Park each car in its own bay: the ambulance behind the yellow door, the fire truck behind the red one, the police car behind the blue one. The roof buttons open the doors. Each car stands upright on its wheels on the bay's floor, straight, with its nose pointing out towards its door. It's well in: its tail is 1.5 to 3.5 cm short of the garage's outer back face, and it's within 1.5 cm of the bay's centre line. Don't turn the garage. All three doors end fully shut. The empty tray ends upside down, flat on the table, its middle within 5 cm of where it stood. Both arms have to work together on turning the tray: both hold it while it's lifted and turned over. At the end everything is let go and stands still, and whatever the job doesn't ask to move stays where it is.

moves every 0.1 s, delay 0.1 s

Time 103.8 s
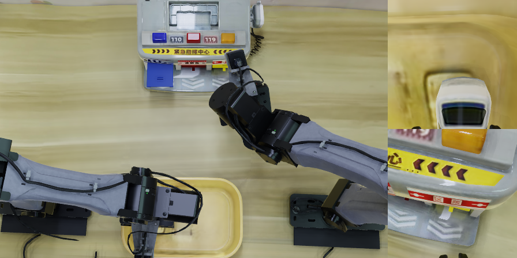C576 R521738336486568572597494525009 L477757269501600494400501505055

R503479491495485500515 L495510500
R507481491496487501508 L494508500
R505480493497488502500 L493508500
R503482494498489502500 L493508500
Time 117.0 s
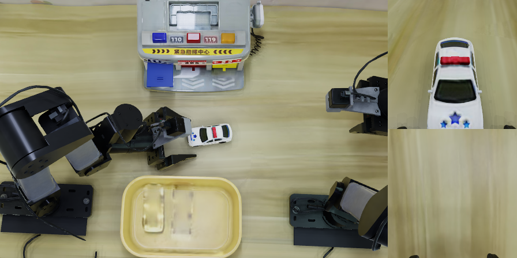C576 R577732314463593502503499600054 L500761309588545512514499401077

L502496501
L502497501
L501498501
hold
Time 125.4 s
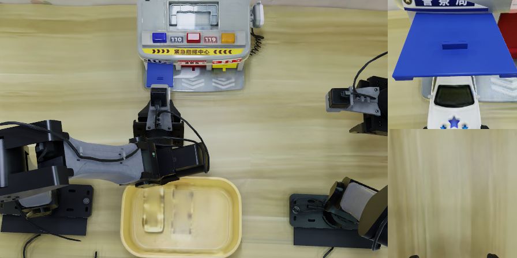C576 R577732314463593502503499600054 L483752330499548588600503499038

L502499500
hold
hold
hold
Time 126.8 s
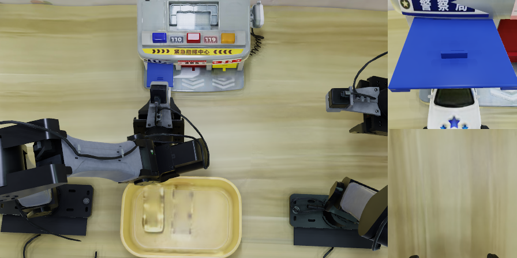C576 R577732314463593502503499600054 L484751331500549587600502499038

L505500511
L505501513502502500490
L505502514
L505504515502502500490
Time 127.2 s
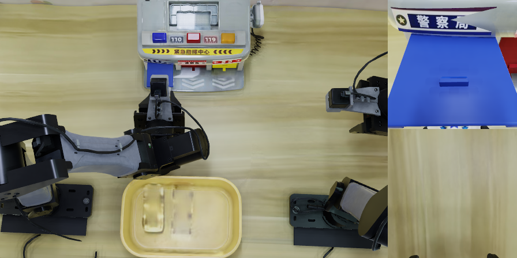C576 R577732314463593502503499600054 L484751335500548588600501499038

L506505515502502500490
L505506515
L505508515502502501490
L505509515502502501490
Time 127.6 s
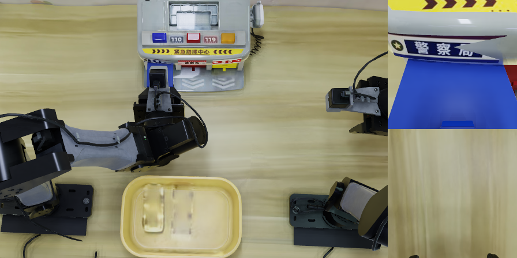C576 R577732314463593502503499600054 L484750340500546589600500500038

L505510514
L505509513
L506508510501502501490
L505509508
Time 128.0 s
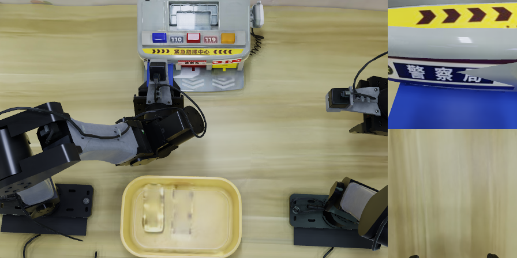C576 R577732314463593502503499600054 L483751344500544590600501500038

L505510507
L503510508
L503509507
L503510506500500501490
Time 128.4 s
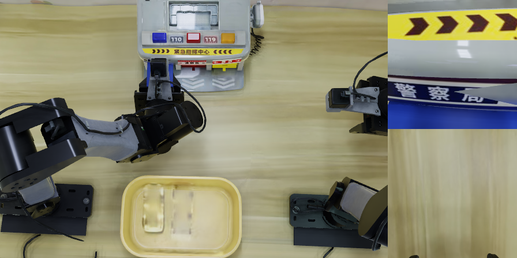C576 R577732314463593502503499600054 L483752347500543590600501499038

L503510505
L504509504
L505506503
L505505502
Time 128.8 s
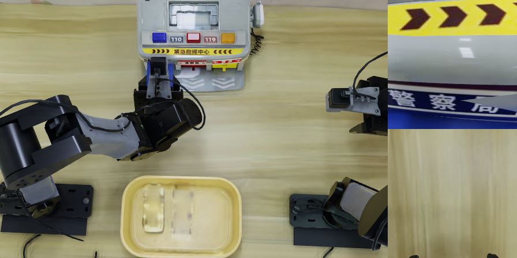C576 R577732314463593502503499600054 L483754348499543590600503500038

L505505502
L505505502
L504504501
L504501501
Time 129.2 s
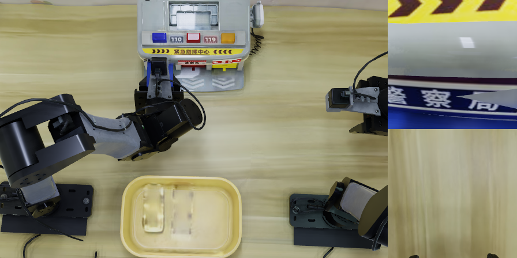C576 R577732314463593502503499600054 L483755348499543590600503500038

L504500501
L503500501
L503500501
L502500500
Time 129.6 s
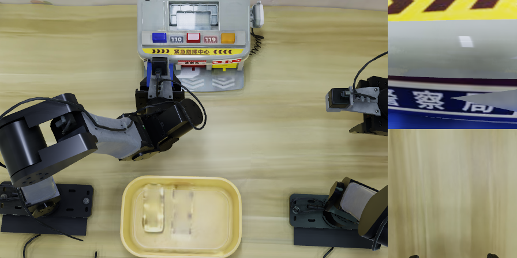C576 R577732314463593502503499600054 L484755348499543590600502500038

hold
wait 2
L500500500499500500533
L500500500499500501533
L499500500500500501528
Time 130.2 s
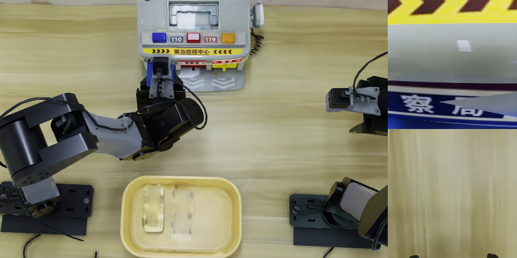C576 R577732314463593502503499600054 L484755348500543590600502499055

L498501499
L497502499
L497502499
L497501499
L495501491501498500500
L493500483503497499500
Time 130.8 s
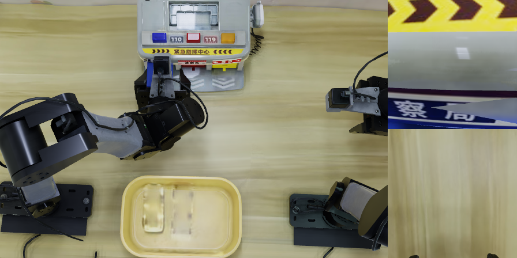C576 R577732314463593502503499600054 L485754348500543590600502499070

L495500477503498499500
L497500473504499499500
L496498482504498499500
L493496491503497498500
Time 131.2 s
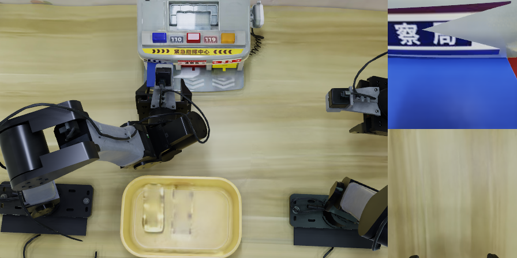C576 R577732314463593502503499600054 L486756342501543590600503497070

L491496497503496498460
L491496498502497498460
L492496498502497498464
L492496498502497498483
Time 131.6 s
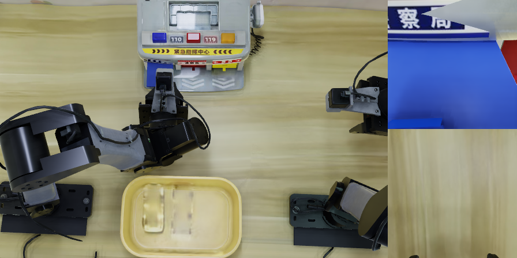C576 R577732314463593502503499600054 L485756341501542591600503497027

L495495498502498498491
L497494500502498498500
L499495500
L500498500
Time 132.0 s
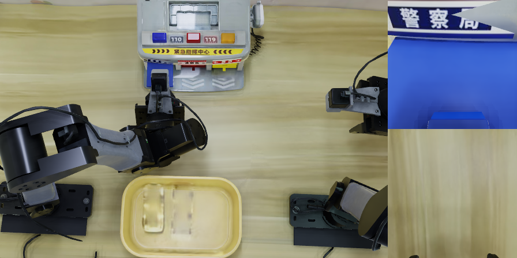C576 R577732314463593502503499600054 L483755341499541591600502500014

L504498503502501499500
L508496507503502498500
L508497515505502498500
L507498521507502499500
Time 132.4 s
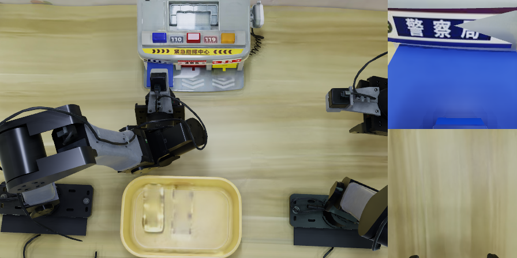C576 R577732314463593502503499600054 L484754341500539592600499500014

L503501525508502501500
L501503523509502502500
L503501518508502502500
L505499515507502501500
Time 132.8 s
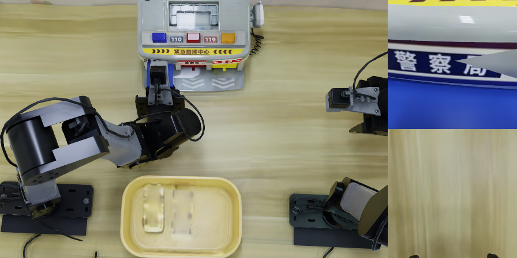C576 R577732314463593502503499600054 L484754347500533595600499500014

L505499514506502501500
L502501514505501501500
L501504513504501502500
L500506511503501503500
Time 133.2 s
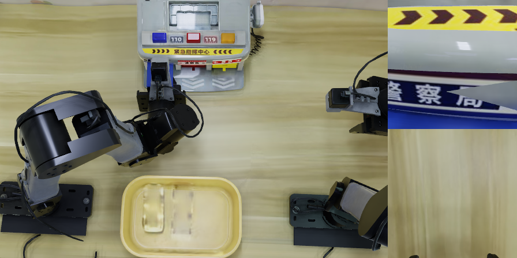C576 R577732314463593502503499600054 L484753351501527596600498500014

L500507510503501503500
L500507508502501503500
L501506506
L501504504
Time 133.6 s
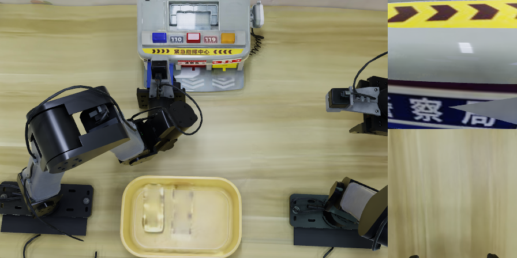C576 R577732314463593502503499600054 L484754353500525597600500500014

L501505504
L501506504
L501506503
L501505503
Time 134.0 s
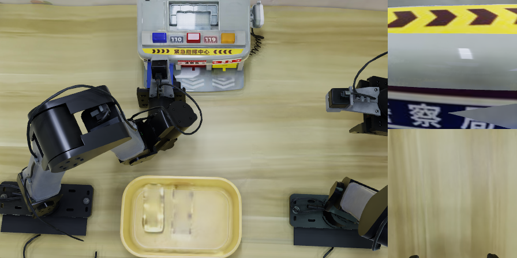C576 R577732314463593502503499600054 L484754353500524597600500500014

L502503502
L503501501
L503501501
L503501500
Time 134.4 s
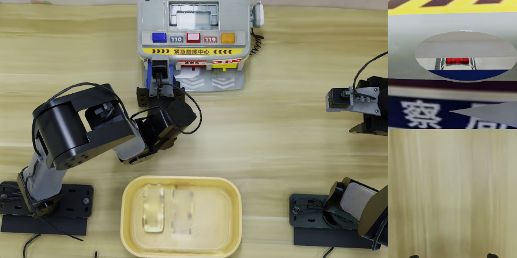C576 R577732314463593502503499600054 L484755354499524597600502501014

L503501500
L502501500
hold
hold
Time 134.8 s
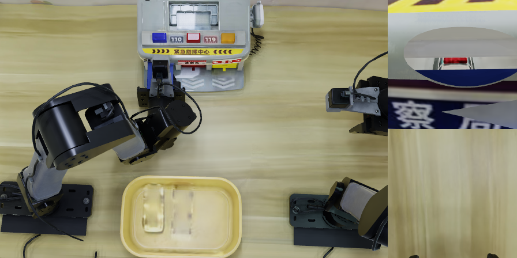C576 R577732314463593502503499600054 L484755354500524597600501500014

hold
hold
L497504494497499501500
L492508487494497503500
L490506475491497504494
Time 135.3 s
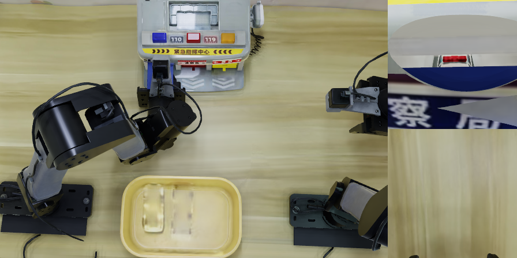C576 R577732314463593502503499600054 L484755353500525597600502500014

L488502465490496505494
L489499459490497505500
L486496460491496504500
L484490465492495503494
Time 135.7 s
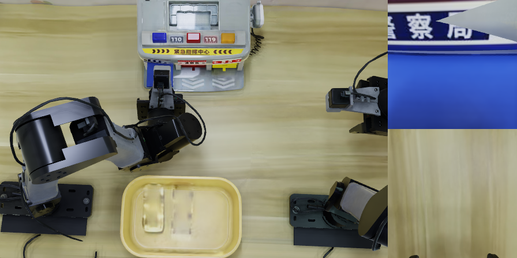C576 R577732314463593502503499600054 L484757344500535594600504498006

L485485468494494502494
L485482469494494501500
L485482469494495502500
L484479468493495504500
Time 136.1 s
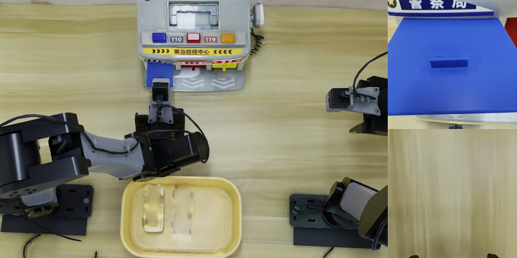C576 R577732314463593502503499600054 L484754334499543590600504499000

L484477468492496505500
L488463473492498504500
L490451478492499503500
L494438494494500502500
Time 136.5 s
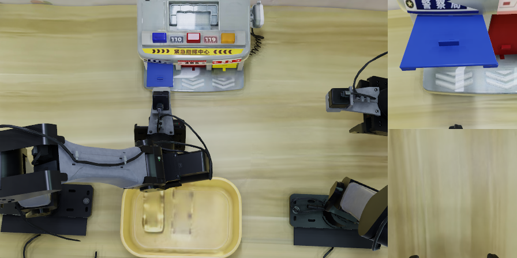C576 R577732314463593502503499600054 L484747326499551586600504499000

L498433506496502501500
L496450521499502502500
L494469533501502503500
L496484536502502503500
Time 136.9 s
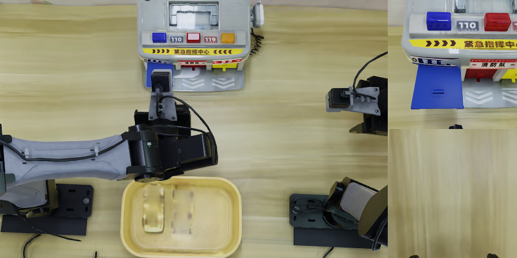C576 R577732314463593502503499600054 L487730329502554584600498499000

L500499531502502499500
L501511526503501496500
L499526515502501498500
L499535506
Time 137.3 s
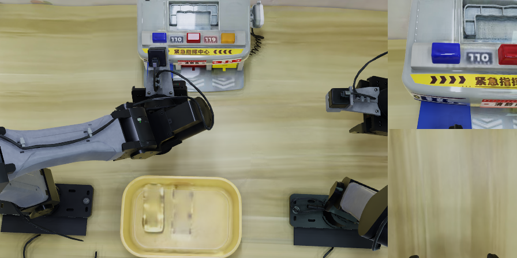C576 R577732314463593502503499600054 L486731339501554584600497501000

L501536505501502501500
L501533508501502501500
L501520508
L500515511
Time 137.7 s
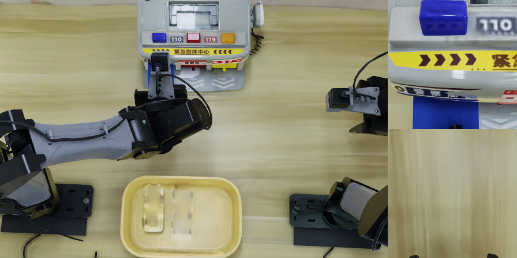C576 R577732314463593502503499600054 L485743341501555584600499500000

L499511512502501500500
L497513513
L496511510
L496508509
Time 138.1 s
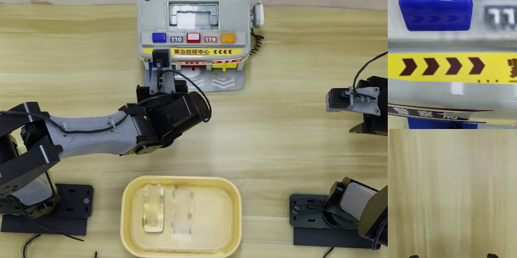C576 R577732314463593502503499600054 L486747345501554584600499499000

L496505508501501502500
L495505508
L495505507
L495505506
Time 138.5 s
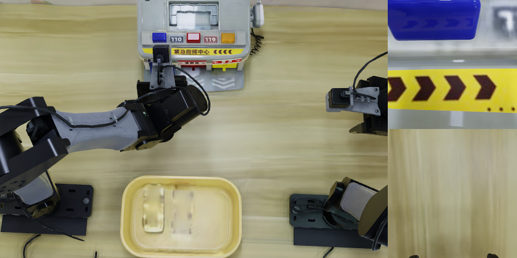C576 R577732314463593502503499600054 L486749348502554584600499499000

L495505505500500503500
L494505505
L494503503
L495501502
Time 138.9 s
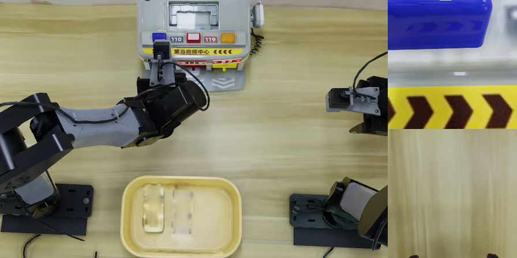C576 R577732314463593502503499600054 L485750350501554584600500499000

L496500501
L496500501
L496500501
L496500501
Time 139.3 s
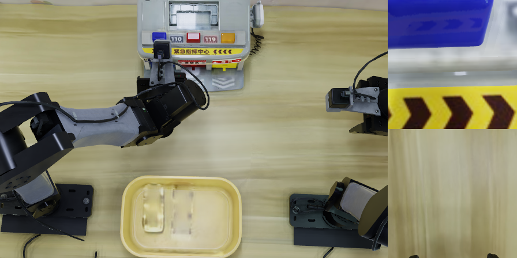C576 R577732314463593502503499600054 L485751350501555584600501498000

L496500501
L496500501
L496500500
L497500500
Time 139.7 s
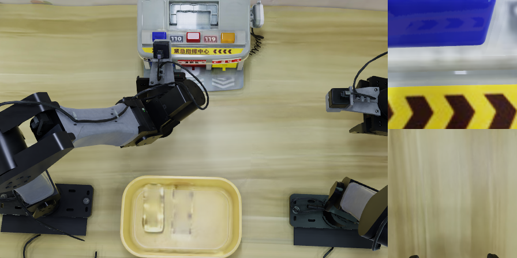C576 R577732314463593502503499600054 L485751351501554584600500498000

L497499500
L498499500
L498499500
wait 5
L496499489499499503500
L492500479497499505500
R498501497497506498500 L494492468493505505500
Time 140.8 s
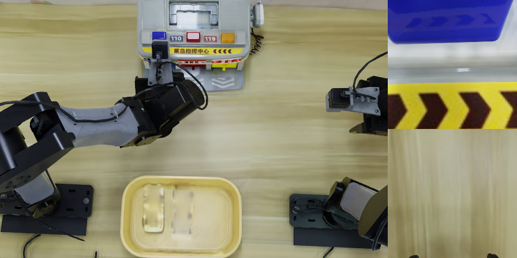C576 R577732314463593502503499600054 L483751350499554584600503499000

R496502494494511497500 L499482460489511503500
R496502493494512496500 L501481466490511500500
R491503487492516493500 L501480471486515499500
R487503482490520491500 L500482473482519501500
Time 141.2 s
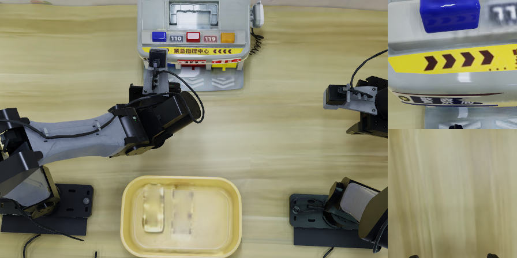C576 R575732313464593501511504599054 L482744342503557582600505492000

R482504478488524489500 L495482468477520503514
R481505476487527488500 L492481463474518504507
R480505474486529487505 L493488458472510502507
R480505473485530487505 L493495452470503500500
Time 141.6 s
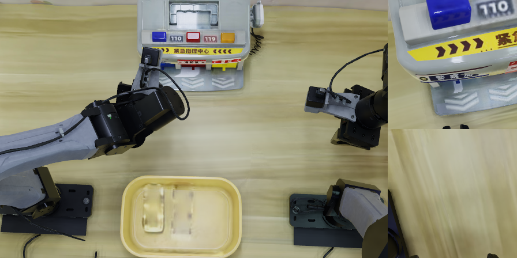C576 R568732308472596496527511596055 L480737335513570571597504478008

R480505473485531487500 L492501448468499500509
R479505472485532487500 L491502445467497499506
R480505472486532486500 L493499444467497498510
R481505473487532486500 L494498443467497498507
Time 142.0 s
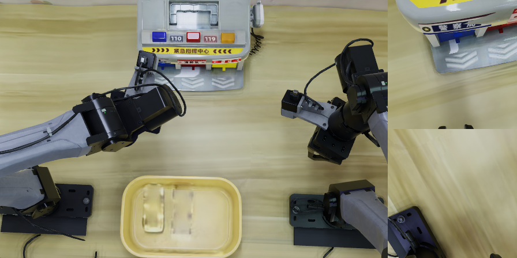C576 R558733300480597488548520585058 L477737325510585551597502478017

R482505474487531486500 L494496442468497497510
R482505475487531487500 L494495442468497497507
R480505475486530487505 L493495441467496498510
R478506475485529487505 L493493442467496498507
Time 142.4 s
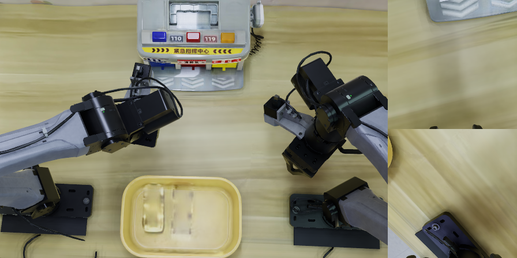C576 R550734292487597480568523570059 L474738313508596528598497480030

R476505475485528488500 L494492441467496498510
R474504476486528489500 L494492440467496498507
R472502477488528490500 L494490440466496499509
R469501479489527491500 L494489441466495499506
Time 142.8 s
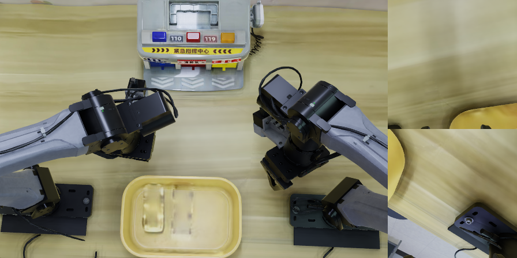C576 R543736283495594466584523549062 L472739300507600504599494484043

R467501481489527492500 L493489441466495499510
R464500482490526492500 L492489441466495499507
R463499483490525493500 L491490441466495500510
R462499482490525494500 L488492440466496501507
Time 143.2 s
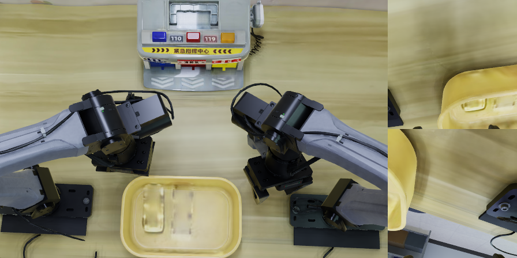C576 R536737275498589455595517528062 L471739289508598480599490489055

R462501482490523495505 L486494440465496503510
R462502482490521496505 L486494441465496503507
R467511485490515498500 L490502449469497502505
R473517489492511500500 L495508458474497501500
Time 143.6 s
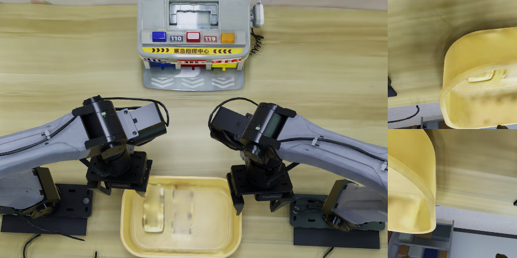C576 R528739269496584446599510508067 L467741277507590457599489493067

R480519492493507501500 L500509468480498500500
R488520493494504500500 L505508476483498499500
R492519494495502501500 L506506480485498499500
R494517495497501501500 L504505481486498500500
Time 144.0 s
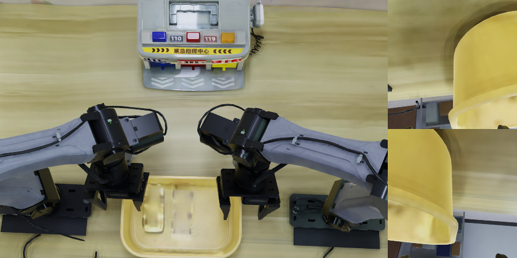C576 R523744267493580440600509500067 L465747271505585447599491495068

R496515496497501501500 L503503482487498500500
R496513497 L502501483488499500500
R497511497 L502498484489499500500
R498510497498500500500 L501498484489499500500
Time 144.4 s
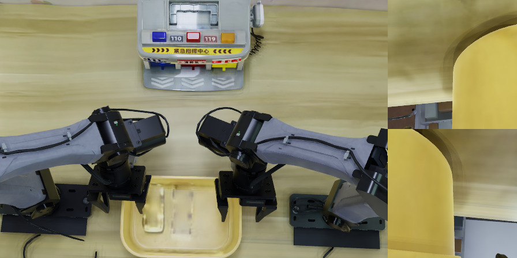C576 R523748266493578438600509500067 L466751270505583444600491496068

R499510497 L499498483488499501500
R500512496497500499500 L497499482488499502500
R500509496 L498497483488499502500
R500507497 L499494484489499501500
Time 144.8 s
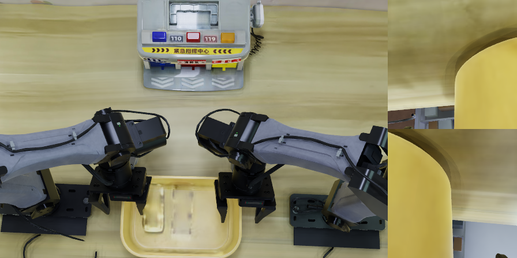C576 R523750265494577437600508499067 L466753270504582443600492496068

R499504498 L500492485490499500500
R500504498 L499491485490499500500
R500503498 L499491485490499500500
R500503498 L499491484490499501500
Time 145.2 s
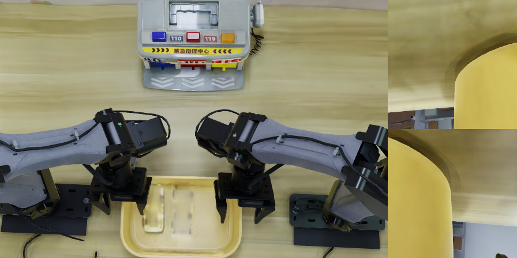C576 R522751265493577436600508499067 L466754270505582442600492496068

R500503498 L499491486491499501500
R500502498 L498492488492499501500
L497494491494499502500
L496496494496499502500
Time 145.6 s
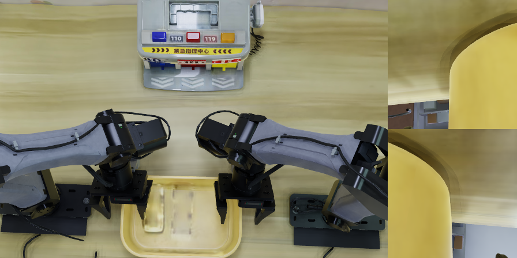C576 R522752265493576436600508499067 L466752267506578438599490497068

L497498497498500502500
L498500499
hold
hold
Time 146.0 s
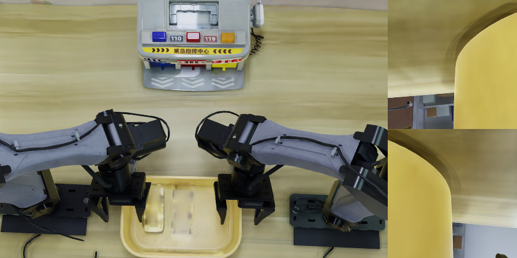C576 R522752265493576436600508499067 L466751266505576435600492498068

hold
hold
R500500500500500500460 L500500501500500500460
R500500500500500500460 L500500501500500500460
R500500500500500500460 L500500501500500500460
